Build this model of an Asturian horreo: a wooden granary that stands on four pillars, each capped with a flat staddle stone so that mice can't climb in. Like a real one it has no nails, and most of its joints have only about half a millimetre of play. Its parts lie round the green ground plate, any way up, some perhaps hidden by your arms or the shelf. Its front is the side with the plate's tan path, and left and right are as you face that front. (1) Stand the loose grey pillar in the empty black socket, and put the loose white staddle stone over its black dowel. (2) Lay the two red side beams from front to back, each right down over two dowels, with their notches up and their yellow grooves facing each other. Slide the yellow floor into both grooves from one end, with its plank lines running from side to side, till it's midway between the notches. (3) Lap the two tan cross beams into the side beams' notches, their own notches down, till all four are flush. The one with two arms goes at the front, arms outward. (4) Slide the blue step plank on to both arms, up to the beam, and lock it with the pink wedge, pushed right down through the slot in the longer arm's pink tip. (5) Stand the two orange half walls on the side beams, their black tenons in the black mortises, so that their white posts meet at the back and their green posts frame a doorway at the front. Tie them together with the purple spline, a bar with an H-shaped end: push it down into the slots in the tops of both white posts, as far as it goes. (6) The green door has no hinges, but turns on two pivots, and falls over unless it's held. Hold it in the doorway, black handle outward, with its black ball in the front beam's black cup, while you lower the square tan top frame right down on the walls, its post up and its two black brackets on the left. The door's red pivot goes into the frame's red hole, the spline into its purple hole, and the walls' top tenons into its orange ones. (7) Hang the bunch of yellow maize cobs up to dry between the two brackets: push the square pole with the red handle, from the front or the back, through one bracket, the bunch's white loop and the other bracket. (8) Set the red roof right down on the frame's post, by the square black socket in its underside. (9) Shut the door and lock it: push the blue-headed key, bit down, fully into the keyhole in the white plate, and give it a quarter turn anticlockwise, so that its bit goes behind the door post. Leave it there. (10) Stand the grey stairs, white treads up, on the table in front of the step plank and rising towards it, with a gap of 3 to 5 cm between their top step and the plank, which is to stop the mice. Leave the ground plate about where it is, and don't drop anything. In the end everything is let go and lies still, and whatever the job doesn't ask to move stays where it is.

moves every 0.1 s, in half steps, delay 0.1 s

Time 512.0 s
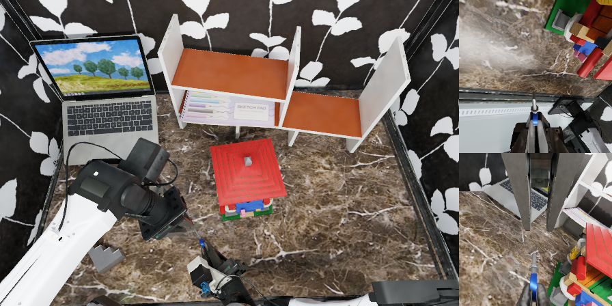C560 R488664283446515583574462555006 L479658291547588493576464553019

hold
hold
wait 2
R546522510483520509496
R589544521467538516496
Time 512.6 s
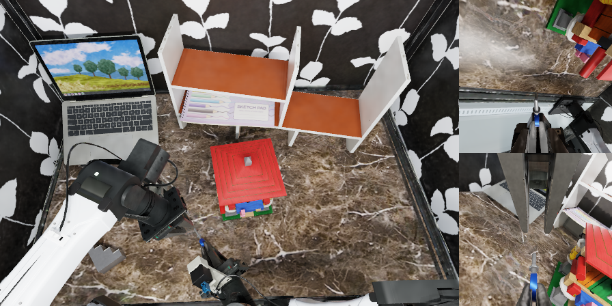C560 R489664284447515583575464555006 L479659291547588493576464554019

R633550529461554526496 L488510491513518511500
R660556533462562530496 L477518481525538523500
R663558531470560528496 L464528464540562536500
R657554530478558529496 L458528454550580545500
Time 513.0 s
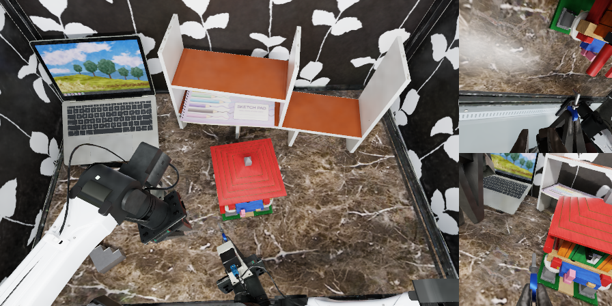C560 R505665287464524590592491539005 L477661288540591494585466540019

R614548538487544521496 L451530451553590549500
R576546544491532514496 L446530459553592551500
R551542551498522500496 L445528473553592553500
R537538552501514490496 L445526481553592553500
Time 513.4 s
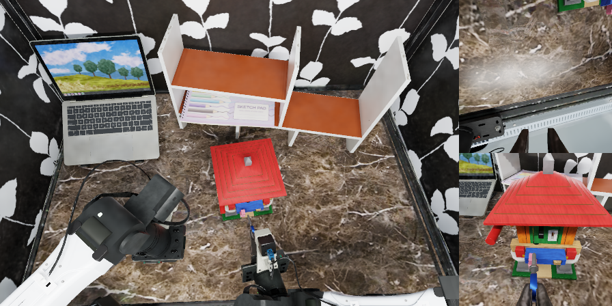C560 R517668294479526594598506521006 L472665278520598503597480489019

R524534533501506488496 L448520495553592553500
R513532515501500486496 L452516503553592553500
R506532500499496486496 L459512514553590553500
R506532498499496484496 L463508518555590555500
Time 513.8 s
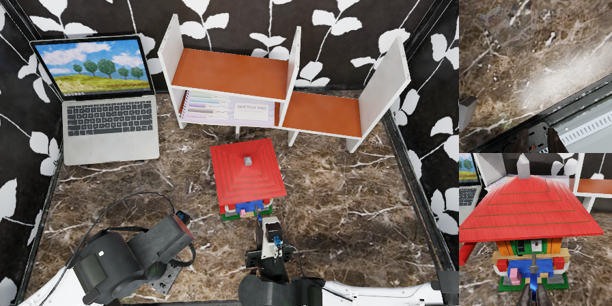C560 R520668299482524595598508516006 L466669274504598521581509442019

R508534498497498484496 L475502527557588553500
R508536498497498484496 L484496533559586551500
R508532498497498486496 L500488538559584549500
R508522498499498490496 L512484541561584549500
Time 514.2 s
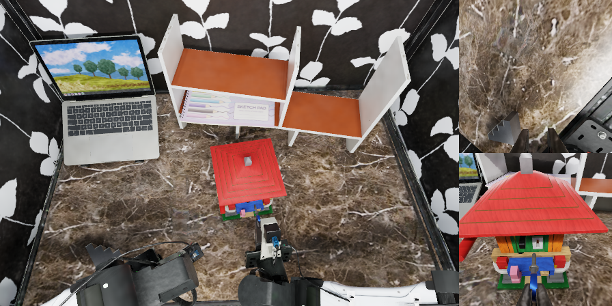C560 R520671299482525595598503517006 L464671274496590543540541418019

R504510498498500494496 L530478538564582546500
L542476532566580544500
L559474521566576540500
L571474512564572536500
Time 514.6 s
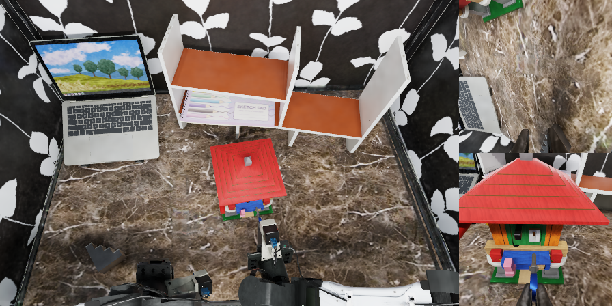C560 R521673299483527595598499518006 L469671276503576565490565425019

R498494502 L572478502555558529500
R496494500 L568484494547548523500
R496492500 L557488491535534514500
R496492500 L545494488528526509500
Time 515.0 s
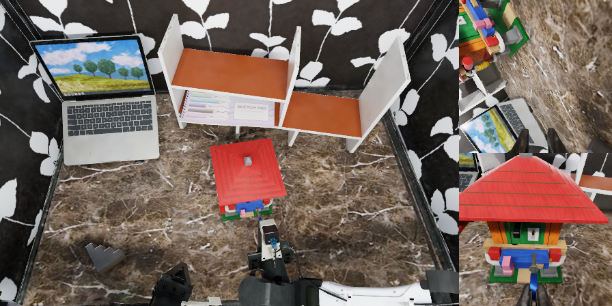C560 R521673299483527595598499518006 L479671273514563576459573446019

R498494502 L530490496520514503500
L518488501514508501500
L512486507512504497500
L510486507512502497500
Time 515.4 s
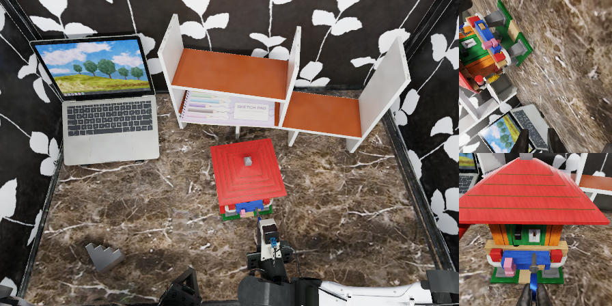C560 R521673299483527595598500517006 L482672271517561577453574452019

L508486506510502497500
L508486506510502497500
L506488506508500496500
L506492504506500498500
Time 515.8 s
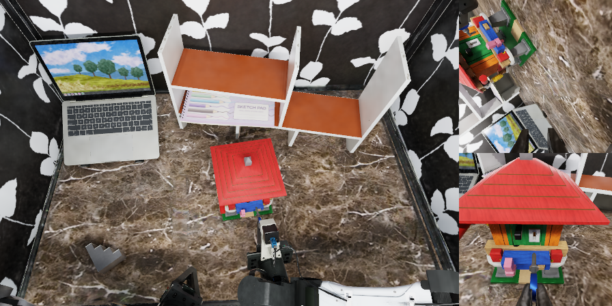C560 R521673299483527595598500517006 L483670272518558579454576454019

L504496502
hold
hold
hold
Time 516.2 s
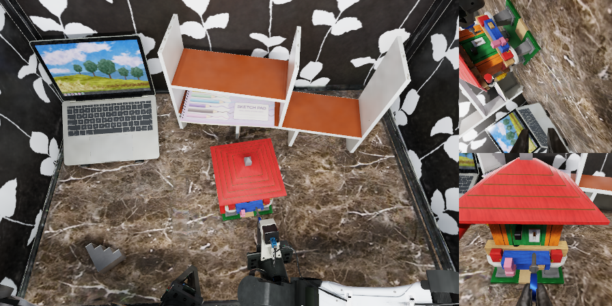C560 R521673299483527595598500517006 L483670272518557580454577456019

hold
R497500510510500503496
R497502518516500503496
R501508522520500501496
R507510524520502499496
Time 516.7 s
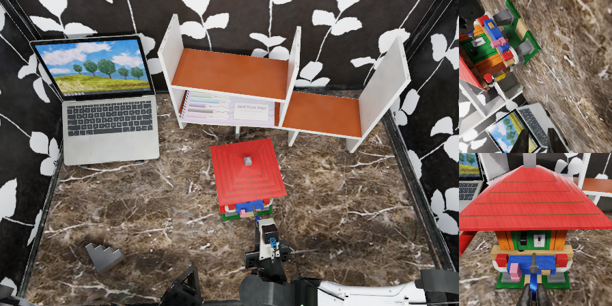C560 R519673300481522596598502519006 L483670272518557580454577456019

R505500522520502501496
R501492520518502503496
R503494520516502503496
R505496518514502501496
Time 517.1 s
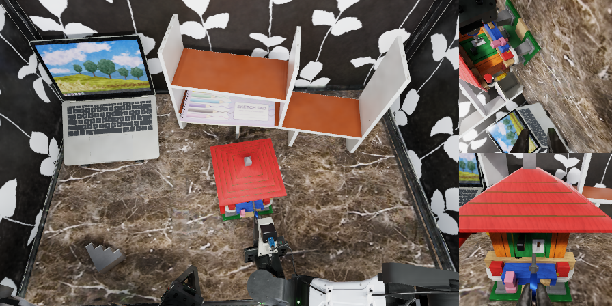C560 R518673303481514597598502518006 L483670272518557580454577456019

R507500512510502499496
R508502504
R508502500
R510510501
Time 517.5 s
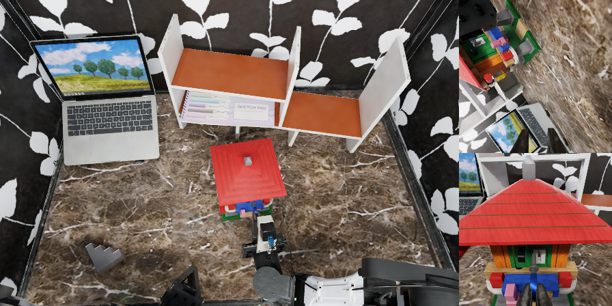C560 R518672305482509598598504518006 L483670272518557580454577456019

R512514501500500492496
R512516501498500492496
R510516501498500492496
R506510500
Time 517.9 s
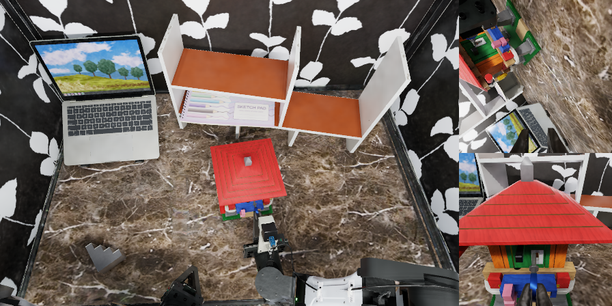C560 R519672305482509598598503518006 L483670272518557580454577456019

R502508500
R502506500
hold
hold
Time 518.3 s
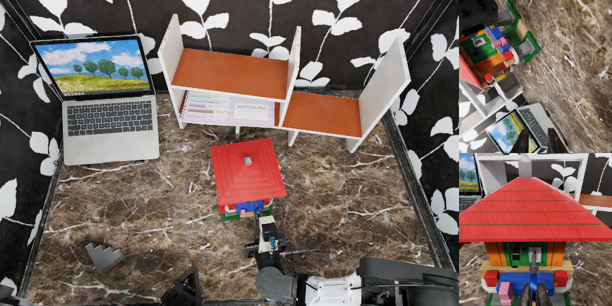C560 R520673305482509598598502517006 L483670272518557580454577456019

hold
hold
hold
hold
hold
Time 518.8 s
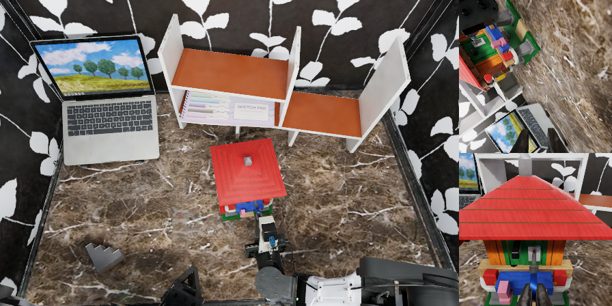C560 R520673305483510598598501517006 L483670272518557580454577455019

hold
R498500502508500502496
R500502504516500505496
R500500504514500505496
R500482502511500511496
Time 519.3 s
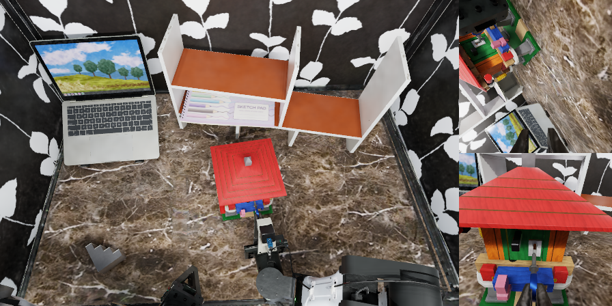C560 R520679305483508598598494518006 L483670272518557580454577455019

R496462502509500519496
R496468500505500514496
R498478500503500510496
R498484500504500508496
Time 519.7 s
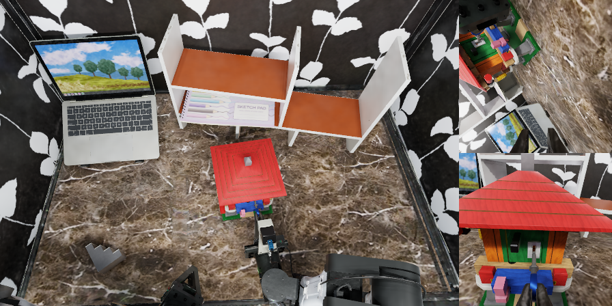C560 R520676305482505598598498518006 L483670272518557580454577455019

R498484500502500508496
R498488500502500506496
R498494500
R498494500
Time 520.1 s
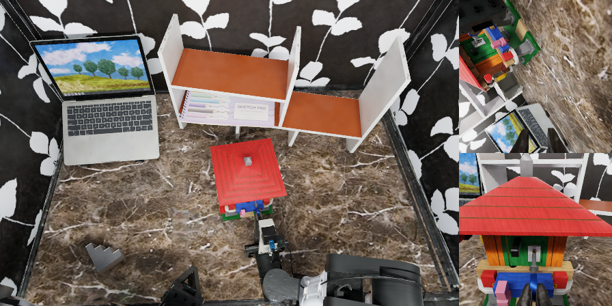C560 R520674305482503598598500518006 L483670272518557580454577455019

R498496500
hold
hold
hold
hold
R498498502
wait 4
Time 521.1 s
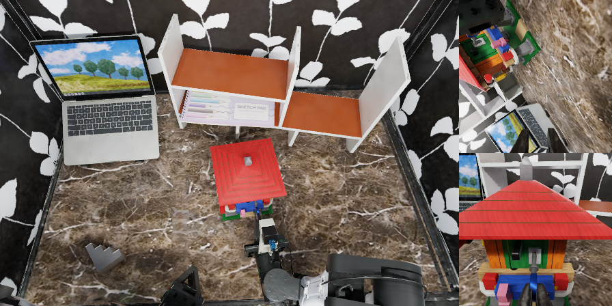C560 R519674306482503598598501518006 L483670272518557580454577455019

hold
hold
R502502502
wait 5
R500502500
hold
hold
hold
hold
R500502502
hold
hold
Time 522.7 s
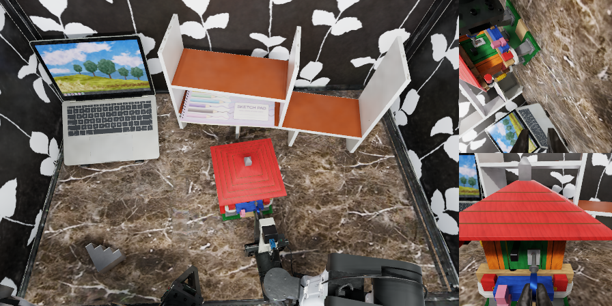C560 R520674306483503598598501517006 L483670272518557580454577455019

hold
hold
hold
R500502502
R500504502
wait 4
R498502502
R500502504
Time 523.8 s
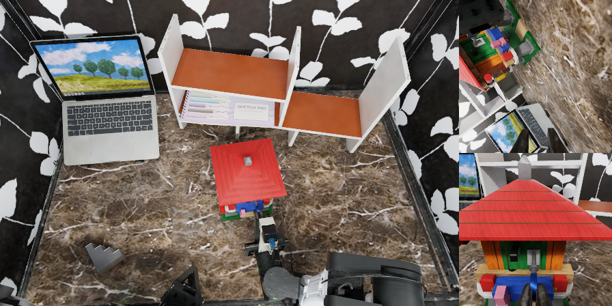C560 R520674306482503598598501518006 L483670272518557580454577455019

hold
hold
hold
hold
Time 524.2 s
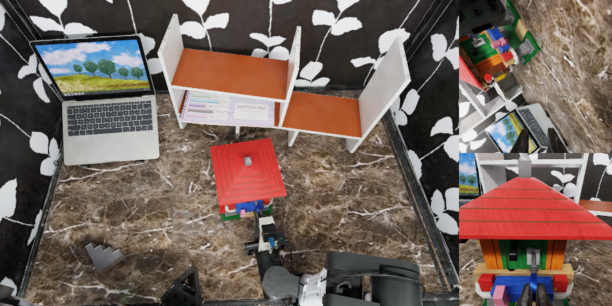C560 R520674307482503598598500518006 L483670272518557580454577455019

hold
R498496500
R498494500500502502496
R498496506
R497496510
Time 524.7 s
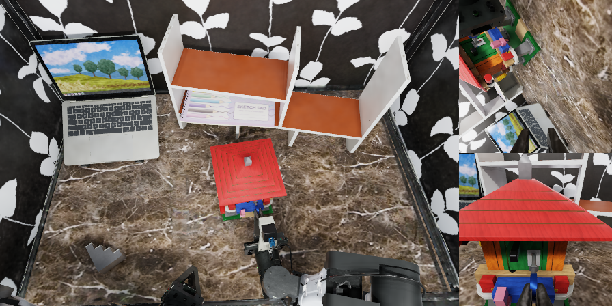C560 R519674307482503598598501518006 L483670272518557580454577455019

R498498508
R498498506
hold
hold
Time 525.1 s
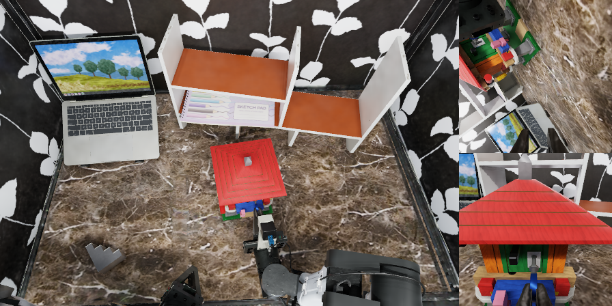C560 R519674308483503598598501517006 L483670272518557580454577455019

hold
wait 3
R500498506
R497496512
R497496514
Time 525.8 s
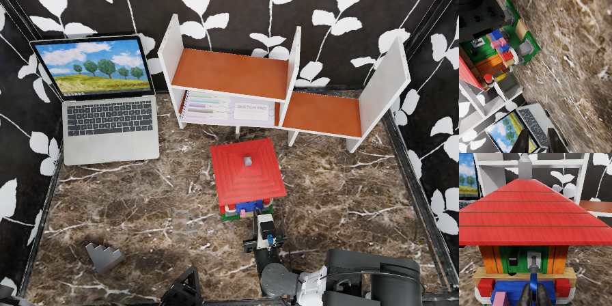C560 R519674309483503598599501517006 L483670272518557580454577455019

R495496516498498502496
R495498516496498502496
R495498514
R498496506
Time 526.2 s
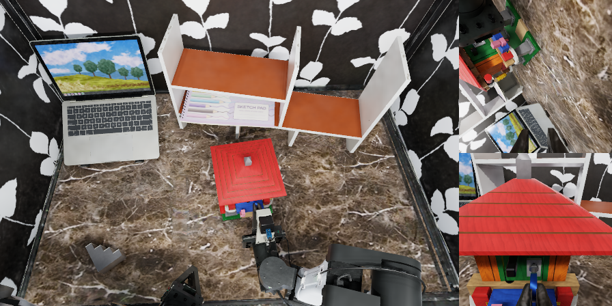C560 R518674312484504599599501516006 L483670272518557580454577455019

R500496502
R500496502
R500496502
R500496502
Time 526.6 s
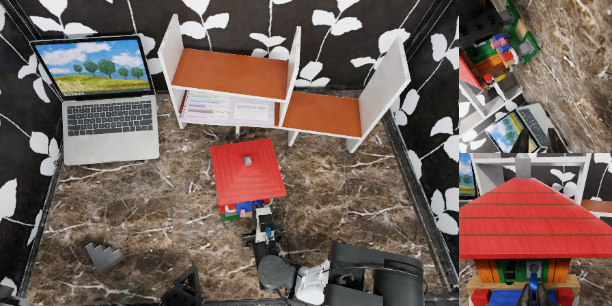C560 R518674312484505599599501516006 L483670272518557580454577455019

hold
hold
hold
hold
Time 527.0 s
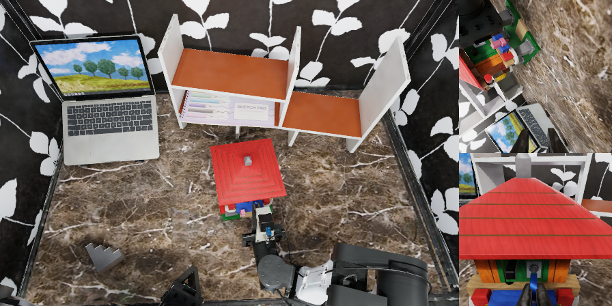C560 R518674312483505598599501517006 L483670272518557580454577455019

hold
hold
hold
hold
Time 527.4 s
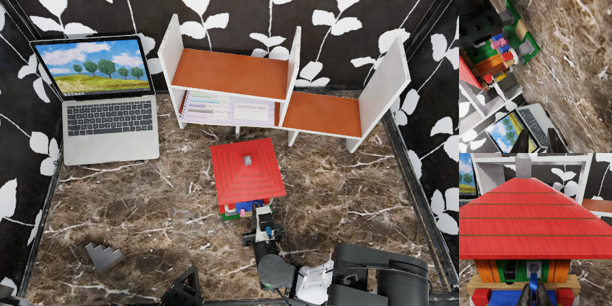C560 R518674312483505598599501517006 L483670272518557580454577455019

R500498498503500488496
R498498494503500476496
R498498494506500466496
R498498496506500458496
R500498496508502454496
R500498496509502452496
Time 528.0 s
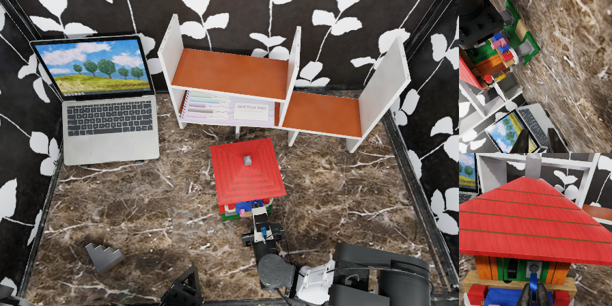C560 R518674312483506598597486518006 L483670272518557580454577455019

R498498496509502452496
R498498496509502452496
R498498496509502450496
R498498496509502450496
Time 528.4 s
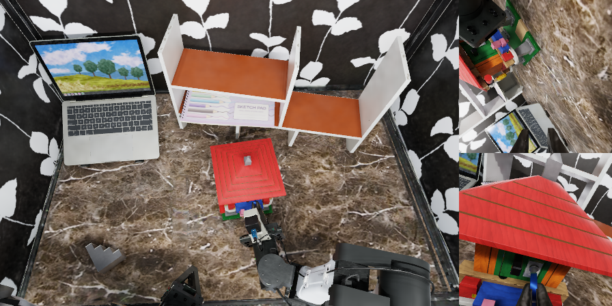C560 R518674312483506598592465518006 L483670272518557580454577455019

R498498496509504450495
R498498496509504452496
R496498496507504452496
R496498496507504452495
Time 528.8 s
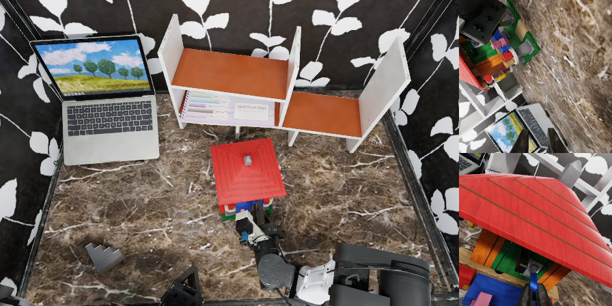C560 R519674312484506599582446516006 L483670272518557580454577455019

R496498496507504450496
R496498496509502450495
R496498496509502450496
R496498496507502450496
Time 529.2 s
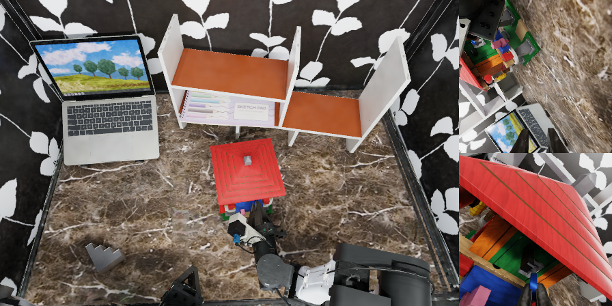C560 R519674312485506599569429514006 L483670272518557580454577455019

R496498496507502452495
R496498496507502452495
R496498496507502450496
R496498496507502450495
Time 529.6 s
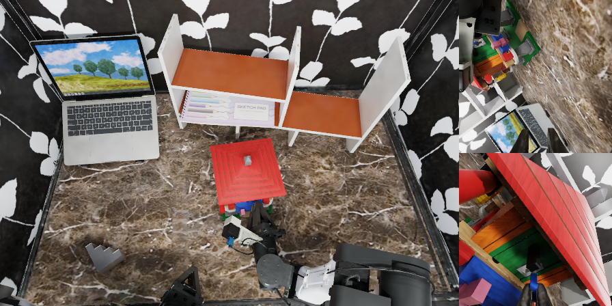C560 R519674312486505599553416512006 L483670272518557580454577455019

R494498494507502450495
R494498496507502450495
R494498496507502450495
R494498496507502450496
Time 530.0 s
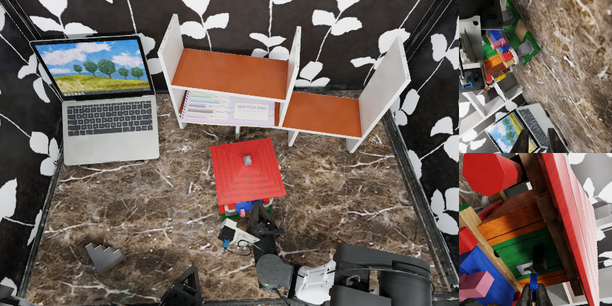C560 R519674312487505599534406510006 L483670272518557580454577455019

R496498496507502450496
R494498496507502450496
R494498496507502450495
R496498496507502450495
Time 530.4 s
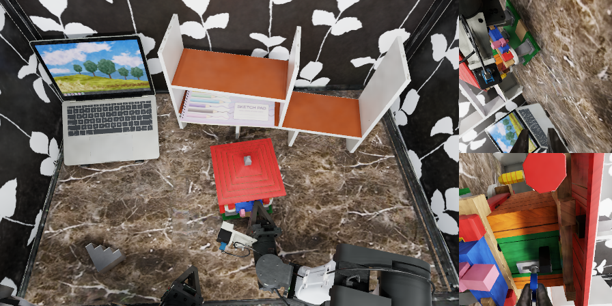C560 R519674312487505599513401507006 L483670272518557580454577455019

R496498496504502462495
R494498496503502474496
R494498496503502484495
R494498496501502490495
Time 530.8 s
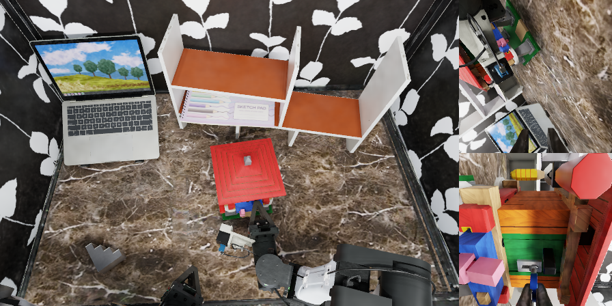C560 R519674312487505599500400505006 L483670272518557580454577455019

R496500496500502492495
R496500496500502494495
R496500496
R496500496
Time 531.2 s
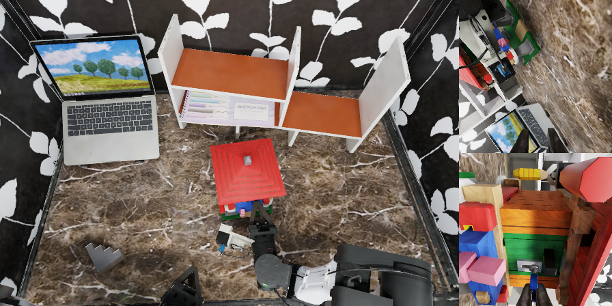C560 R519674312488505599497400505006 L483670272518557580454577455019

hold
hold
hold
hold
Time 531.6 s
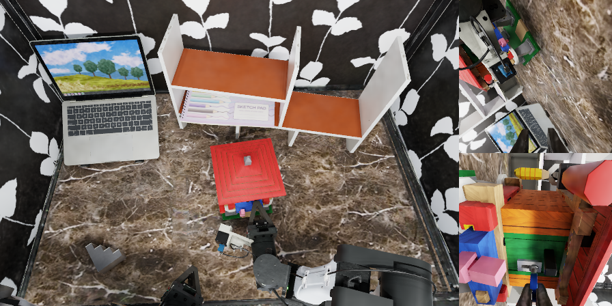C560 R519674312489505599497400505006 L483670272518557580454577455019

R498500500500500502515
R500500500500500502515
R500500500500500502512
R504504498
R506506498
